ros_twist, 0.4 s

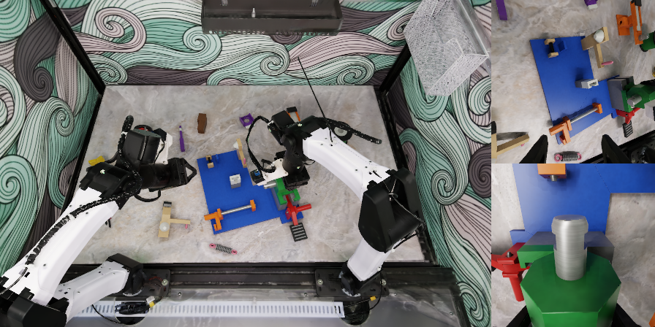R 277 -131 115, -1 2 -100, 96 28 0, 58. L 251 155 201, 43 -45 -78, 0 -87 50, 51. Camera -90 0 890, 48 -1 -88, 0 -100 1

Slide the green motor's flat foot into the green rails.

right_twist: {linear: {x: -0.019, y: -0.006, z: 0.001}, angular: {x: 0.01, y: -0.02, z: 0.01}}
right_gripper: {position: 0.016}
left_twist: {linear: {x: 0.000, y: 0.000, z: 0.000}, angular: {x: 0.00, y: 0.00, z: 0.00}}
left_gripper: {position: 0.051}
